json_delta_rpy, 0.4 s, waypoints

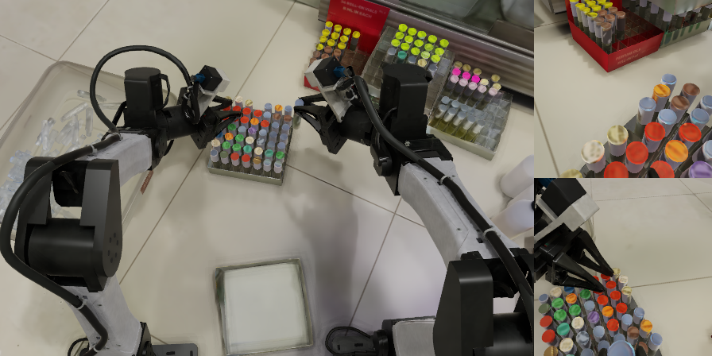R 389 -80 190, 57 73 -39, 79 -62 0, 14. L 448 48 95, 43 -81 -39, -87 -48 3, 27. Camera -19 0 845, 39 -2 -92, -4 -100 0

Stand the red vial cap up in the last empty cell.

{"right": {"position": {"x": 37.0, "y": 35.7, "z": 0.4}, "rotation": {"roll": 0.3, "pitch": -0.3, "yaw": 5.9}, "grip": 0.09}, "left": {"position": {"x": -14.5, "y": 14.5, "z": 59.2}, "rotation": {"roll": -0.1, "pitch": -3.4, "yaw": 3.2}}}
